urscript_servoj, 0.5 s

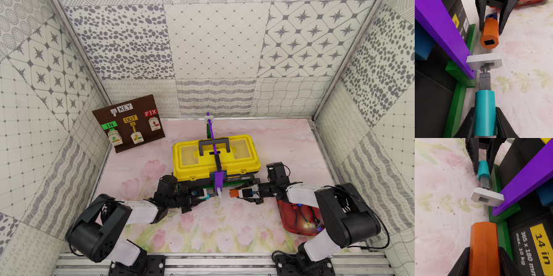R joints 16 92 33 5 -52 -77, 259 -91 57, 13 85 -50, 90 11 42, 34. L joints -27 87 21 27 35 43, 240 69 53, 30 -81 -50, -95 -20 -25, 23. Camera -107 29 895, 62 2 -78, 0 -100 -2
servoj([0.2784, 1.5995, 0.5678, 0.0865, -0.9028, -1.3502]) # right
rq_move(161) # right
servoj([-0.4746, 1.5102, 0.3594, 0.4710, 0.6069, 0.7495]) # left
rq_move(192) # left

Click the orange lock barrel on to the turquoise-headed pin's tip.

rq_move(255) # right
servoj([-0.4616, 1.4888, 0.3454, 0.4508, 0.6291, 0.7708]) # left
rq_move(255) # left
